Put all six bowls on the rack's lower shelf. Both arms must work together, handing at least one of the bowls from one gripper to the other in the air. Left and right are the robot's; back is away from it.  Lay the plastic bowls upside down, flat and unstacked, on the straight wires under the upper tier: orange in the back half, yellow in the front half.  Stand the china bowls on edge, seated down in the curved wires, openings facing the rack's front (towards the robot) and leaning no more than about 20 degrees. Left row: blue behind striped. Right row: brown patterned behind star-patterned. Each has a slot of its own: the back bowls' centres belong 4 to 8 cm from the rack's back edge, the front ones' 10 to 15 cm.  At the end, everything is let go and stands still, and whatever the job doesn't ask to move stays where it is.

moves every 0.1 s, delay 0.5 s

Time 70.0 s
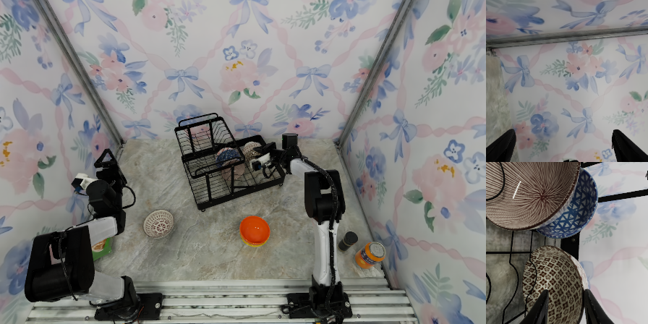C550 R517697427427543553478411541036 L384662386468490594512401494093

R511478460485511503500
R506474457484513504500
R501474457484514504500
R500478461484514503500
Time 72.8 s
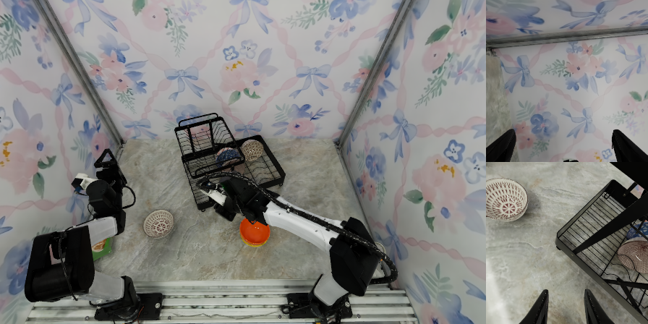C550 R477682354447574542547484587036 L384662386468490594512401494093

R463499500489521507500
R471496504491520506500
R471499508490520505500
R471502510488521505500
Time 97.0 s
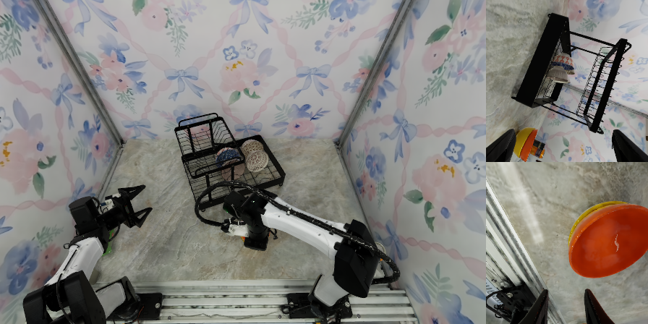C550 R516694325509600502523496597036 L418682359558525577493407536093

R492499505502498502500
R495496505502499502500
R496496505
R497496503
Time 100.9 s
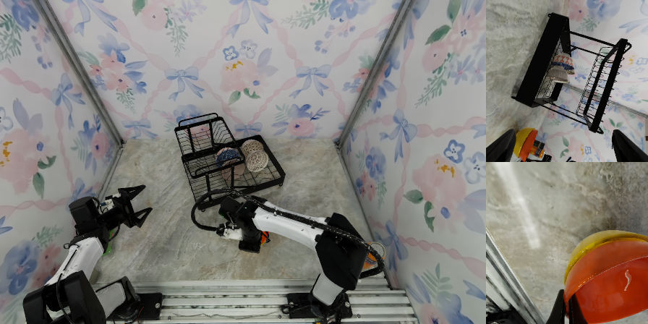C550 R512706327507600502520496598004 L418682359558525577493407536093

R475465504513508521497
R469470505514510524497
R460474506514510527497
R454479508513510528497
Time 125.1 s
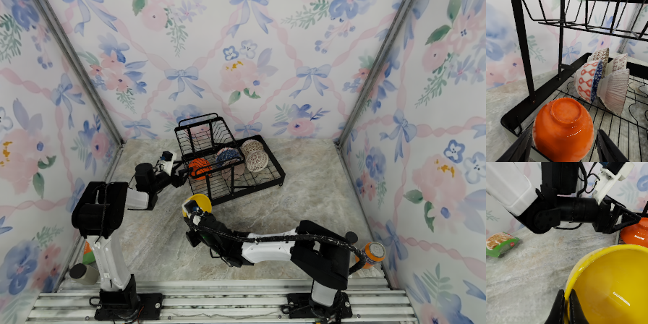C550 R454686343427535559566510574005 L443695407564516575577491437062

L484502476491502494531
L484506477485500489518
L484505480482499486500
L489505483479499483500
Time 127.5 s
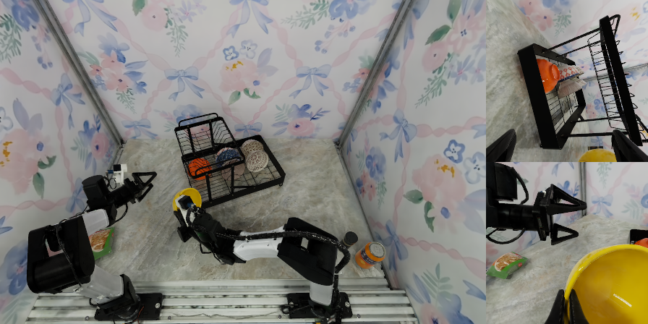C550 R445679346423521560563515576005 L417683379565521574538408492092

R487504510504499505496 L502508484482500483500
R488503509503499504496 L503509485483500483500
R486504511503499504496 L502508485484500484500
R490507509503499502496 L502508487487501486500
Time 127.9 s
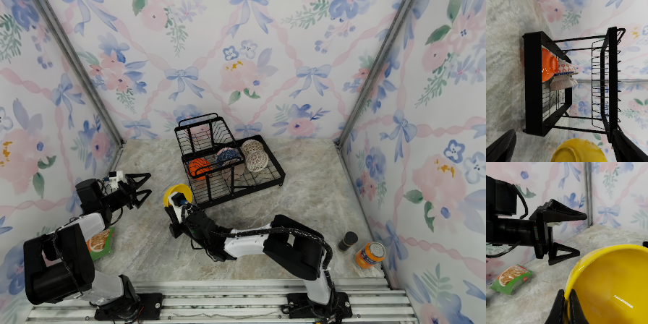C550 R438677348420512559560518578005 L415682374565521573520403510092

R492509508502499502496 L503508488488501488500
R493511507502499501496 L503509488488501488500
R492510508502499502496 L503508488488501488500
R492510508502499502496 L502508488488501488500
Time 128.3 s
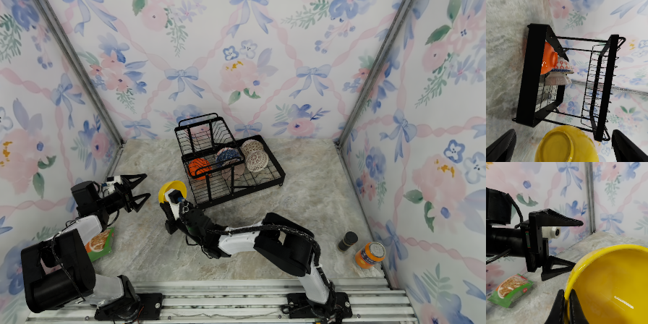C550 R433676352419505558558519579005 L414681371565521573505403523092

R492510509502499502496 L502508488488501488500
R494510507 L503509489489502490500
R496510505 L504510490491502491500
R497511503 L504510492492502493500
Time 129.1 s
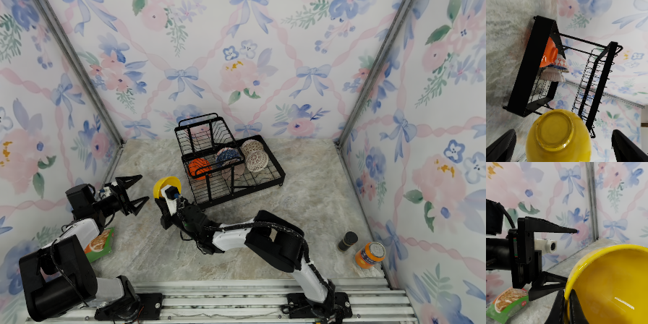C550 R429675355418500558556520580005 L413680368565520573494405531092

L502508496495502496500
L501507498496501498500
L500505500
hold
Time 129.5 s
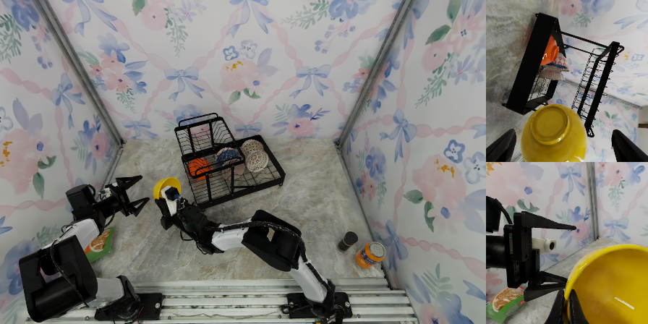C550 R429677355418500557556520580005 L414680368566520573492406533092

L499498502
L499497502
L499497502
L499497502
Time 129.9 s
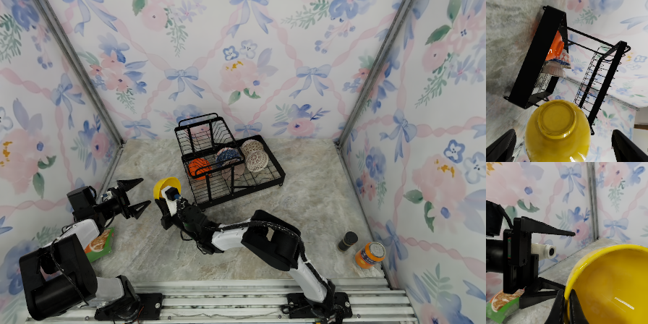C550 R429677355418499557556520580005 L415683366568521570488409539092

L499497502
L499497502
L499497502
L500498501
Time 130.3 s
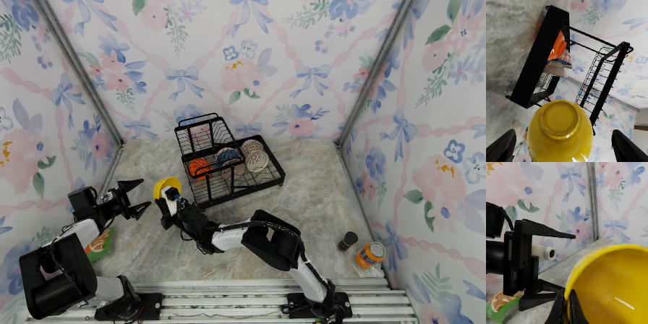C550 R429677355418499557556520580005 L415683366568521570488409539092

hold
hold
hold
L506503507502499500500
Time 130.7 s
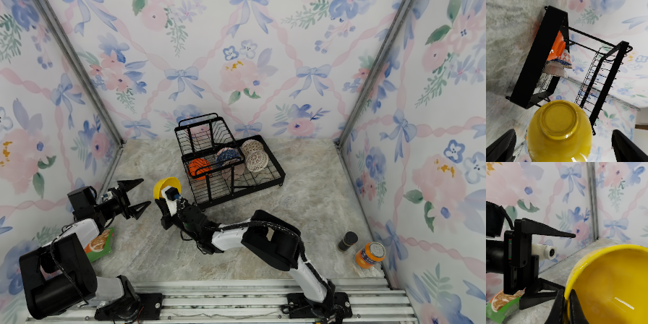C550 R429677355418499557556520580005 L414683366568521570489408538092

L512506513503499500500
L511507513
L513511509499498499500
L511509507499498499500
L512510505
L511511504497499498500
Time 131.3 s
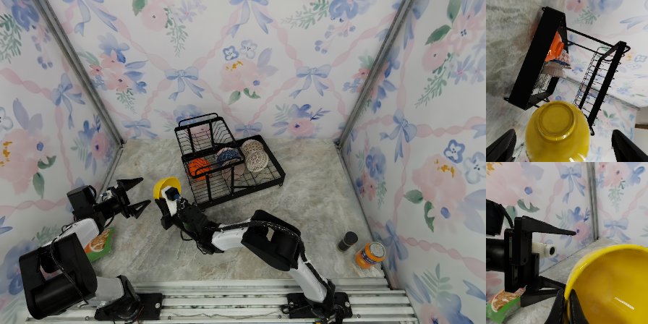C550 R429677355418499557556520580005 L415682368568520571490407536092

L509510503497498498500
L507509502497498499500
L507509502497498499500
L507510501497498499500
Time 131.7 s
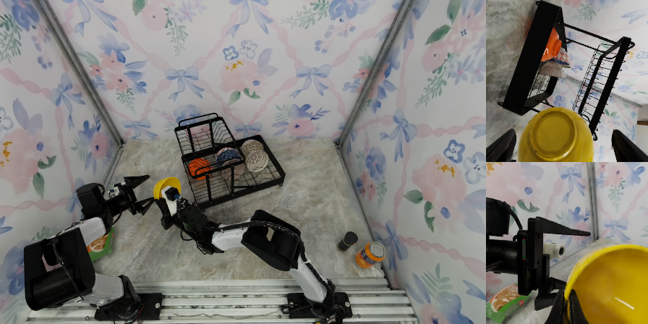C550 R429677355418499557556520580005 L420683371569519569490407535092

L508510502497498499500
L506509501497498499500
L503508500498498499500
L500508499498497499500
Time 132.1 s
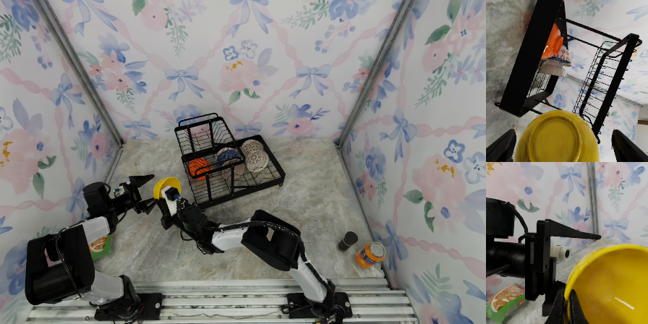C550 R429677355418499557556520580005 L423684372570519569490407536092

L500508499498497499500
L500508498497498499500
L500508498498498499500
L500507499
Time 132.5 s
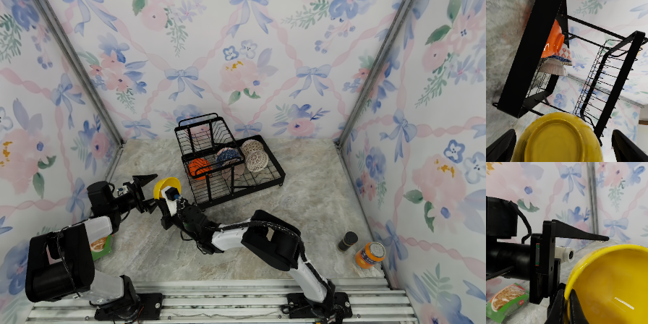C550 R429678355418500557556520580005 L425684373571519568489408537092

L500505499
hold
hold
hold
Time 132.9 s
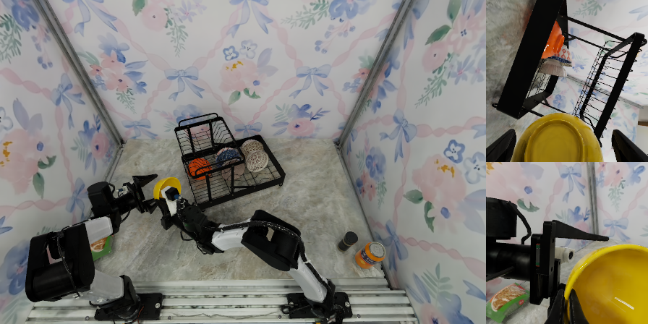C550 R429678355418500557556520580005 L425685373570519569489408537092

hold
hold
L501500499500500501460
L501500499500500501460
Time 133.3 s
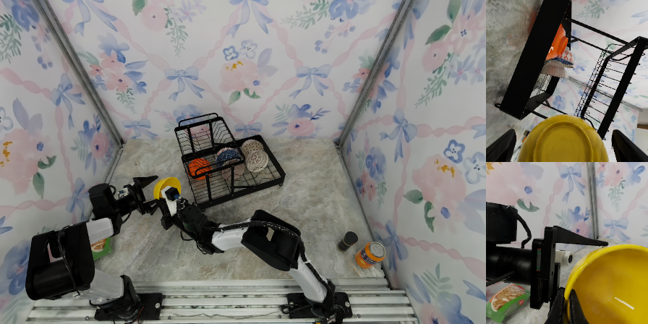C550 R429678355418500557556520580005 L425687372569519570487408538092

L501500499500500500460
L500500499500500500460
L500499500500500500460
L500499500500500500460
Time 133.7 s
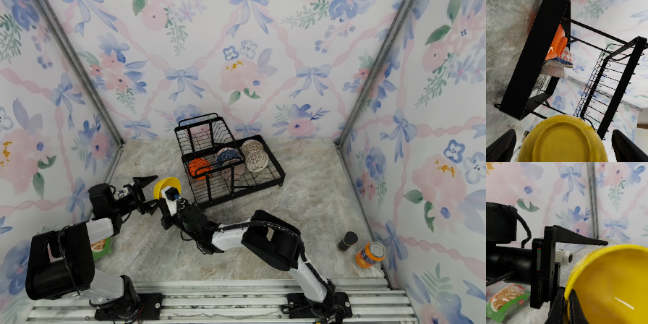C550 R429678355418500557556520580005 L425687372569519570487408538076

L500499500500500500460
hold
hold
hold
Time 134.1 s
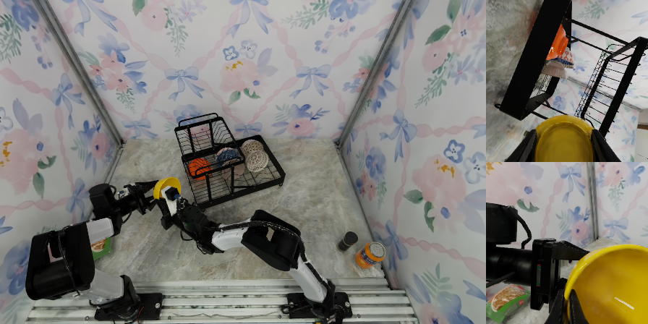C550 R429678356418500557556520580005 L425687372569520570487408538051

hold
R500501499500500500522
R500501499500500500522
R500501499500500500516
L500498500
L500498500
L500498500
R505500497
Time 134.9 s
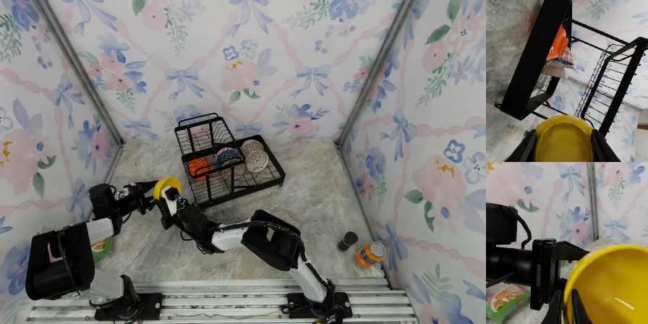C550 R429678356418500557556520580018 L425687372569520570487409539051

R510500494
R519497488
R528492483
R533480480501500502510 L500498505507501505490
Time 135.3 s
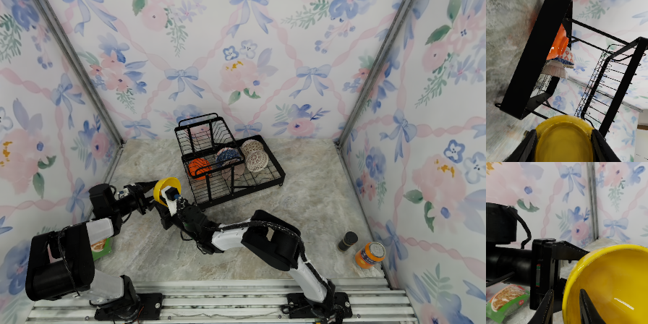C550 R429678356418500557556520580026 L425687372569520570487409539051

R535467480503501506510 L500496509514501510490
R535468480503501506506 L501496512518501514490
R535476478503501505500 L502497514520501515490
R535484477502500503500 L502500515521501516490
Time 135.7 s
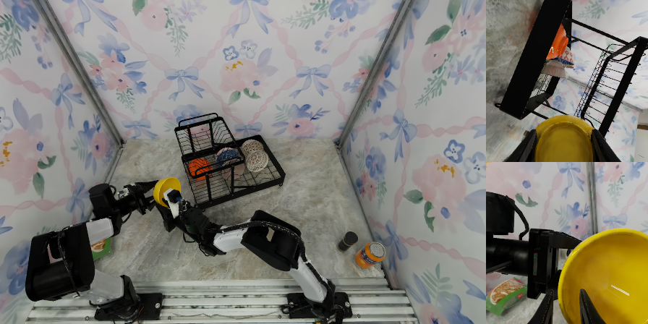C550 R431682354418503557557519580026 L425687372569520570487409539051

R536487477502500503500 L502500515522502517490
R536488478502500503500 L503499515524502518490
R536488479502500503500 L504497515525502519490
R534489479502500503500 L505495515526502519490
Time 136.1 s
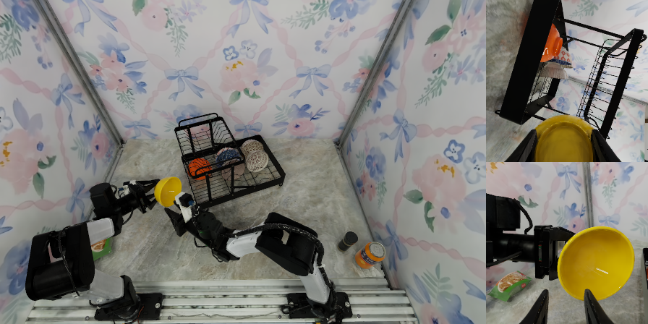C550 R443678349419502558557519580036 L426685374568518571497404528051

R532489480502500503500 L505494515527501520490
R522490485 L505493514528501520490
R513491491 L506491514528501520490
R506492495 L506491513529501520490
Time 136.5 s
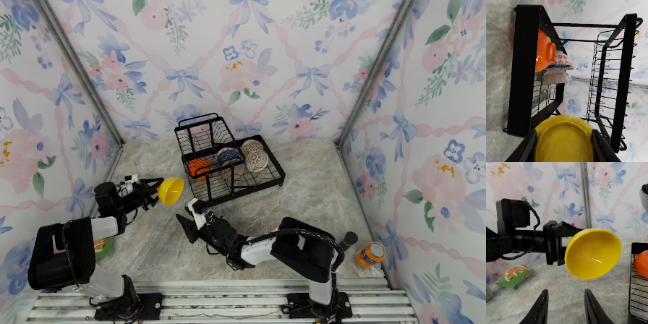C550 R453678344418502558557519580036 L427686376568516572510401512051

R505494495 L507490512529501519490
R505495495 L508490511529501519490
R505495495 L508490510528500518490
R504495496 L509490509528500518490
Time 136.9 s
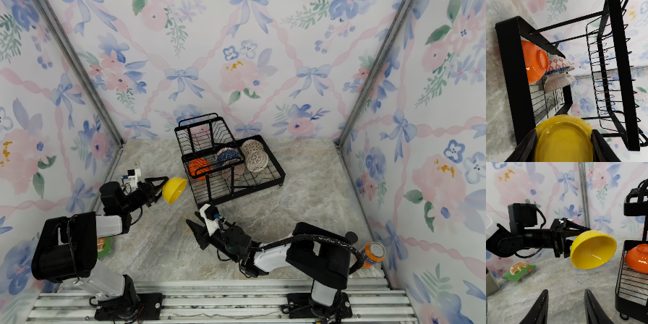C550 R461676339418500558557520580036 L431685379568512572529405488051

R503496498 L509491509527500517490
R502499499 L505493508521499512490
L504494507519499511490
L504493507518499510490
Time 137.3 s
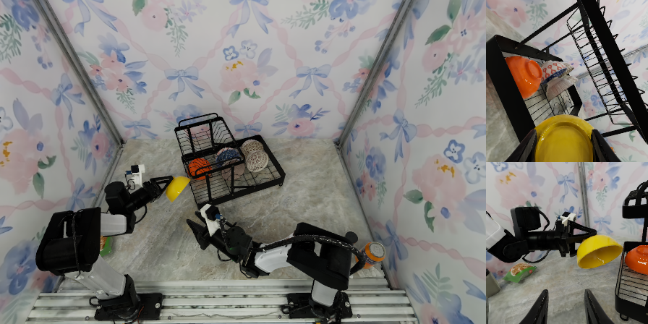C550 R461676339418500558557520580036 L434684381569508572542415469051

L505494507518499510490
L506495507518499510490
L505495507518499510490
L504494507517499510490
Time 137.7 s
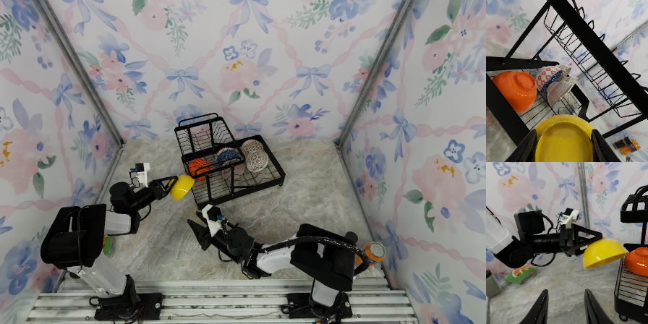C550 R462674338418499558557519580036 L437682382570503572552429453051

L502493507514499507490
L500494507510498505490
L499495507508498503490
L498495507506498502490
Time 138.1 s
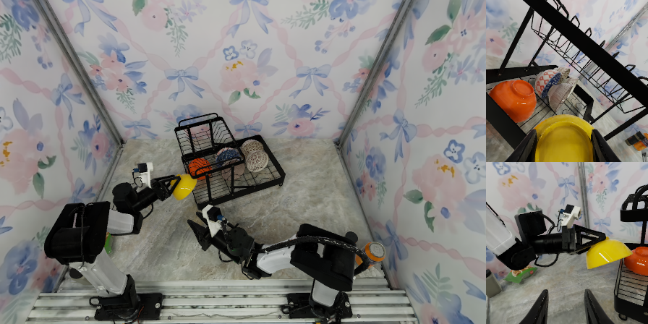C550 R462675338418499558557519580036 L440682382571500571557440444051

L498495507506498501490
L498496507505498501490
L498496506504499501490
L499496504503499501490
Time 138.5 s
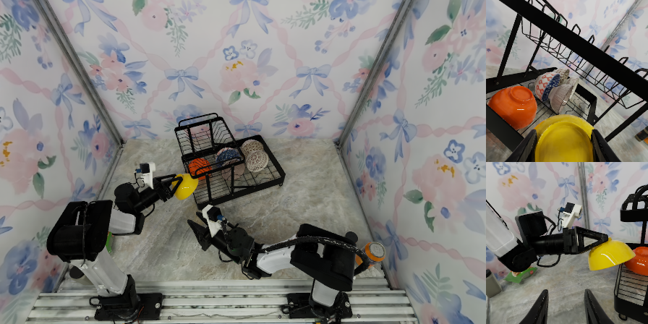C550 R462675338418499558557519580036 L441682382571499570560448439051

L500496502
L500499500
L500501500
hold
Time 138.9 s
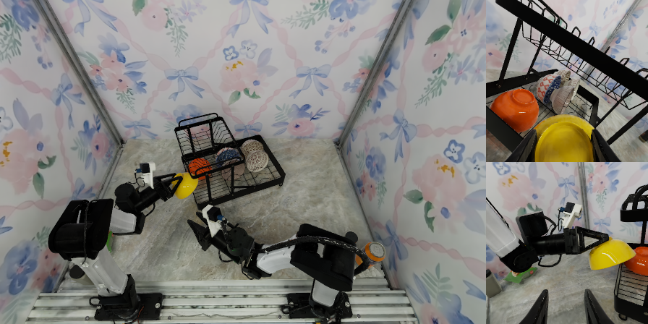C550 R462675338418499558557519580036 L441681383571497571561450438051

L507499505500499499490
L514498510500497499490
L522497512501497499490
L523498512501497498490
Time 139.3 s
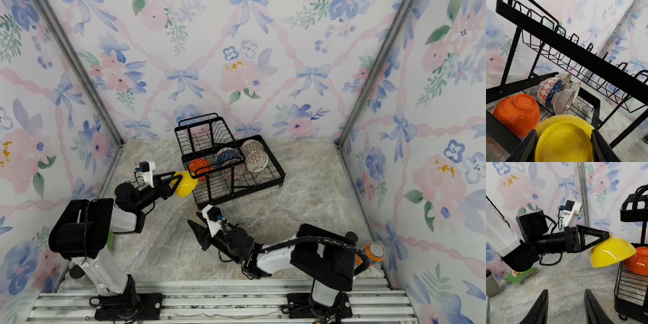C550 R462675338418499558557519580036 L441680384570496571562453437051

L521501512
L519503512500498499490
L517504511
L516505510
L515507508500499499490
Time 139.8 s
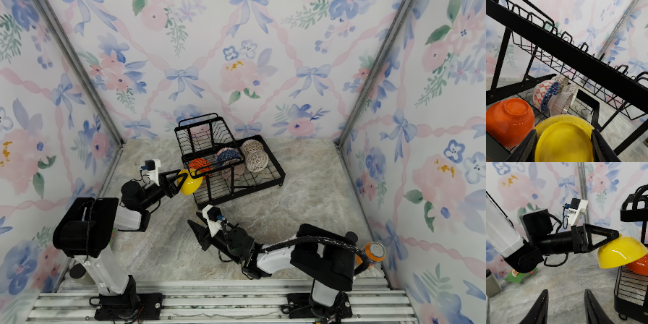C550 R462675338418499558557519580036 L447679386570495571561453436051

L514507507
L510509506
L507511505
L504514504500499501490
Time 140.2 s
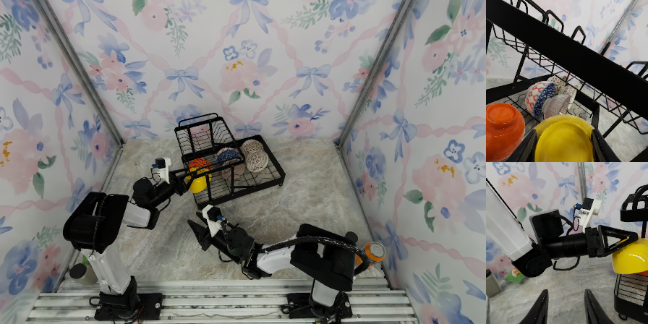C550 R462675338418499558557519580036 L454681389570495571561453436051

L503514503500499503490
L502513503501497506490
L501515503501496508490
L501517502502495511490
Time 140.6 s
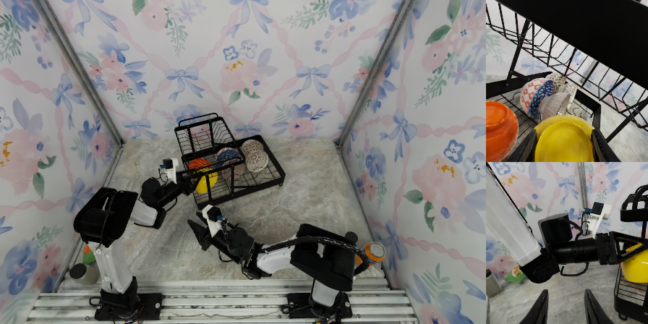C550 R462675338418499558557519580036 L459685391570495571561452437051

L501519500502495514490
L502520497503495516490
L503520495503495518490
L504519493503496517490
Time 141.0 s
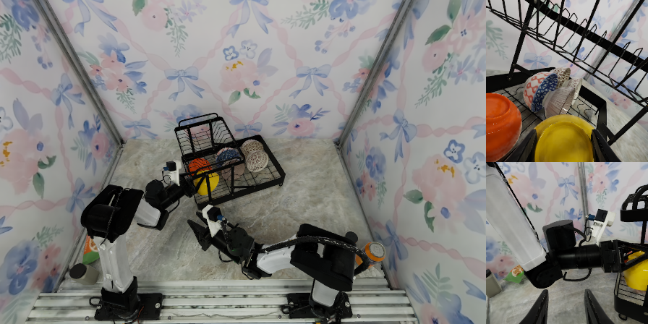C550 R462675338418499558557519580036 L460689392569498572563454438051

L503517491503496516490
L501512492503497513490
L500509492502498513490
L500507493502498513490
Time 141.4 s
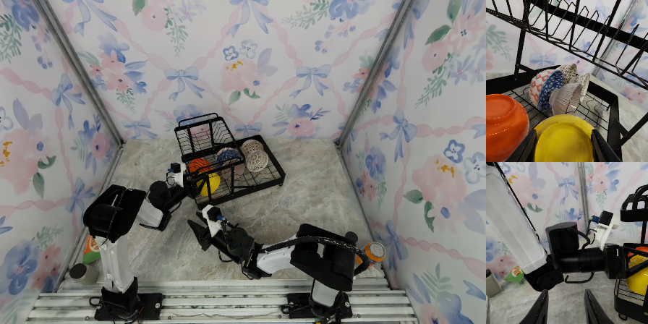C550 R462675338418499558557519580036 L462692392566502575571466438051

L501506493502498512490
L501504493502499511490
L499502493501499508490
L497501494500499505490
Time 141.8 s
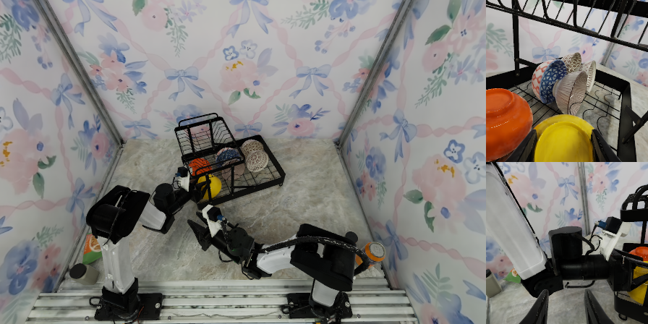C550 R462675338418499558557519580036 L464697391564508577576479439051

L497500494499500503490
L498499494
L498499494
L498499494
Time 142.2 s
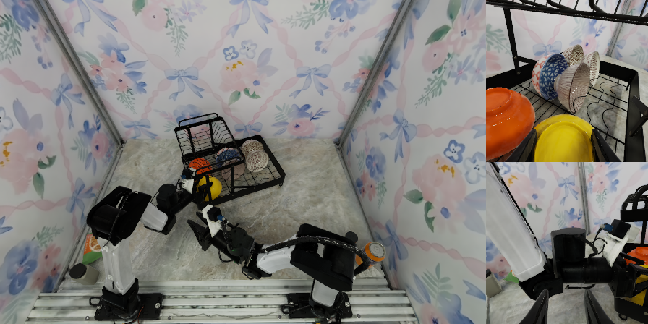C550 R462675338418499558557519580036 L466699390561513578579490439051

L498499495
L499499497
hold
hold
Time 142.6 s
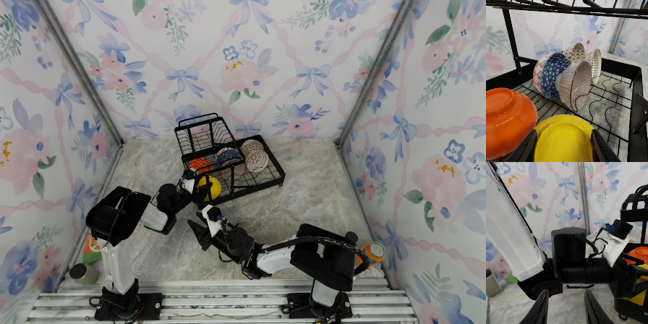C550 R462675338418499558557519580036 L465699390561514578579492440051

hold
hold
hold
L500499500500500499514
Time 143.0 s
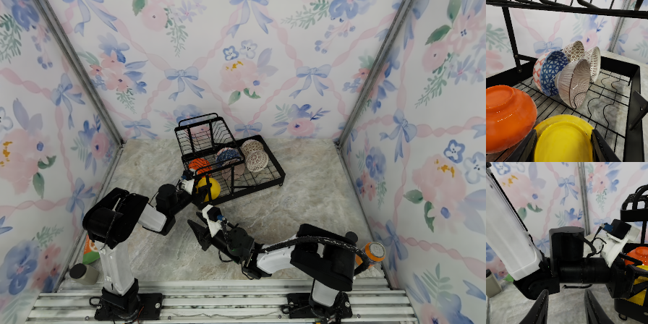C550 R462675338418499558557519580036 L465699389561516578579492440051

L500499500500500500512
L500499500500500499511
hold
L500502500
L501502500
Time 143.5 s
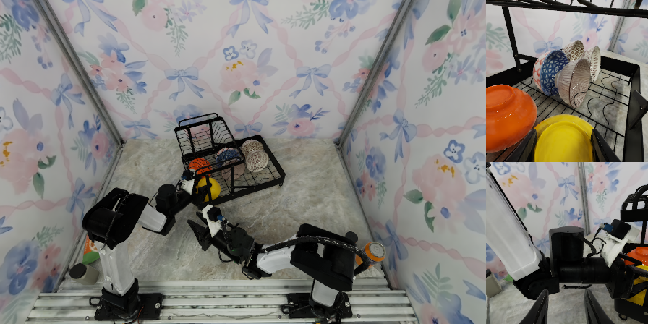C550 R462675338418499558557519580036 L465699389561516578579492440051

L501502500
L500502500
L500502500
L500503500
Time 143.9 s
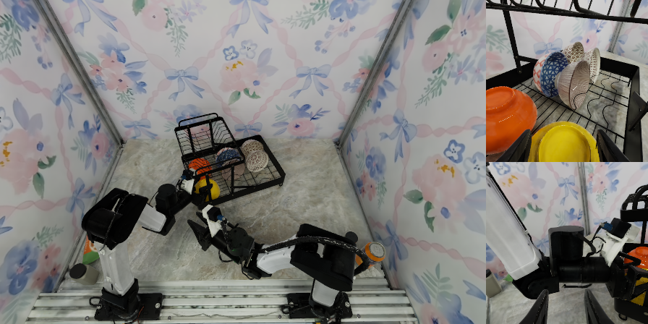C550 R462675338418499558557519580036 L465698389561515578579492440062

L498504495
L495505489498501501500
L489504481498502501500
L485497475498502501500
L477486473
L476481474502501500500
L481485480
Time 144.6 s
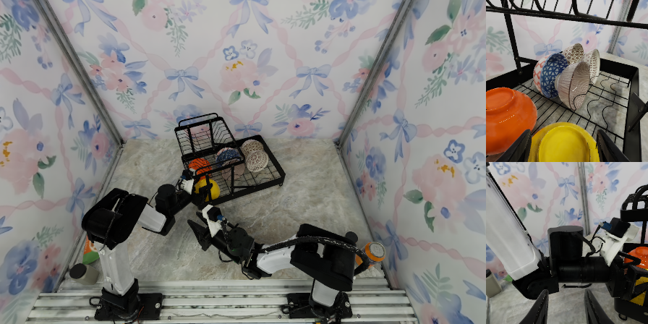C550 R462675338418499558557519580036 L464699388561516578579492440062

L484494482
L487500484499501502500
L487502484
L490502487
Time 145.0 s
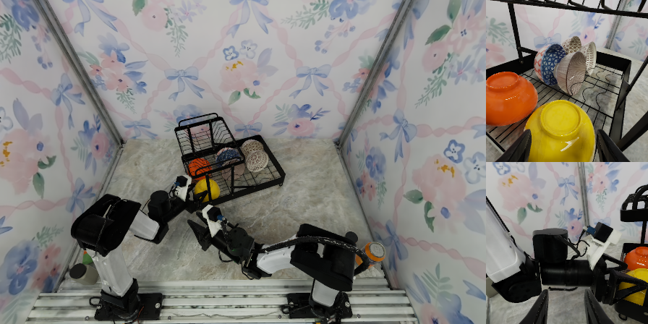C550 R462675338418499558557519580036 L458696379561516578579490440062

L494502492
L492499491
L488496488500500502500
L490496489
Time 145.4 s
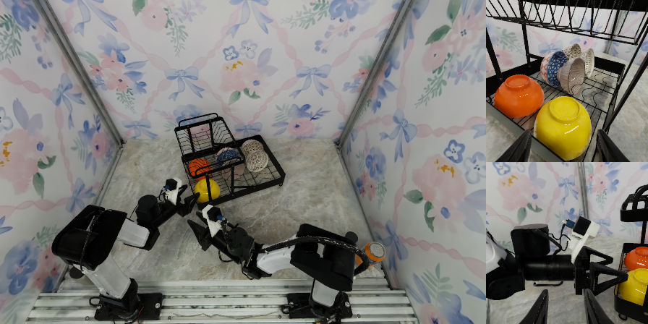C550 R462675338418499558557519580036 L454693375561514578579490440062

L495501493
L499507497497501502500
L499509498497501503500
L499508498497501502500
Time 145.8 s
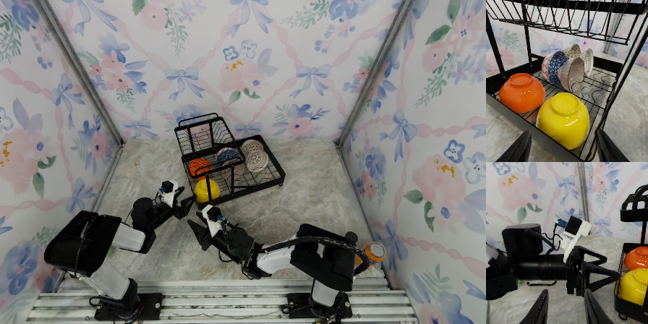C550 R462675338418499558557519580036 L451692372561514578579491440062

L499507498498501502500
L499505499
L499504499
L500503499
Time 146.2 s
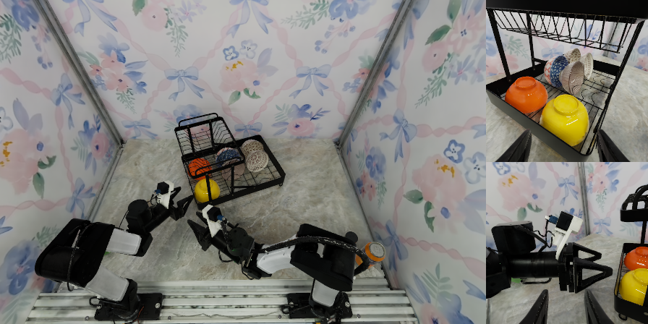C550 R462675338418499558557519580036 L449690370560512579580491440062

L500501500
hold
hold
hold
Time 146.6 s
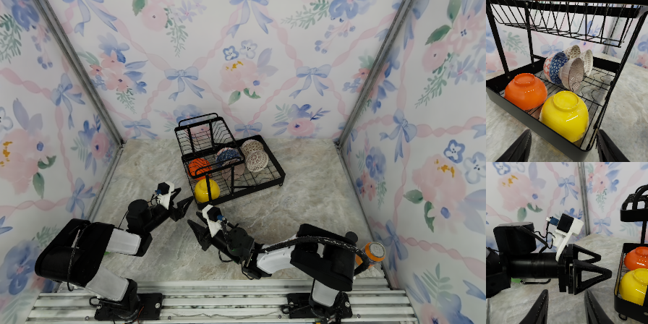C550 R462675338418499558557519580036 L449691370561514578579491440062

hold
hold
hold
hold
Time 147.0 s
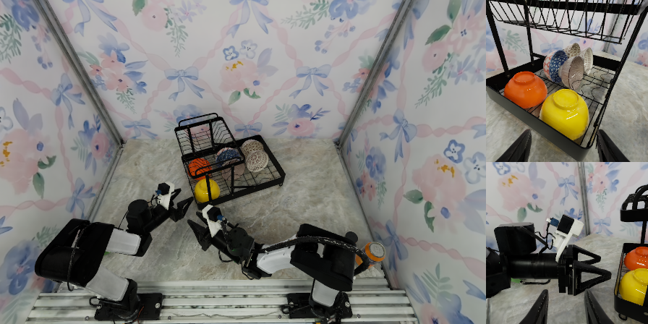C550 R462675338418499558557519580036 L449692369561515578579492440062

hold
hold
hold
hold
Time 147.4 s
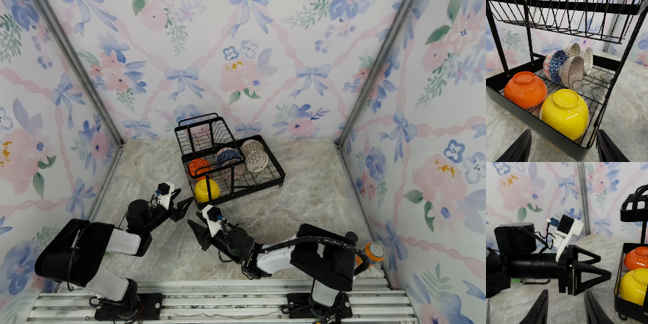C550 R462675338418499558557519580036 L449692369561515578579492440062

hold
hold
hold
hold
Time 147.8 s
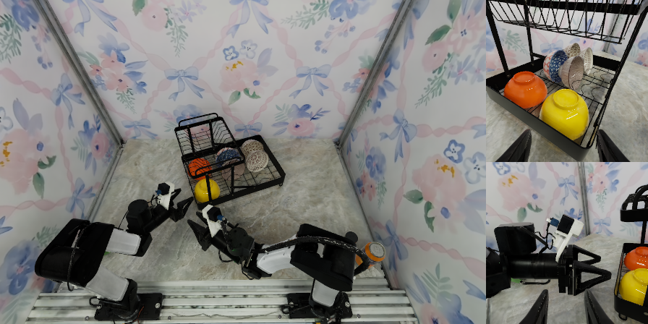C550 R462675338418499558557519580036 L449692369561515578579492440062

done
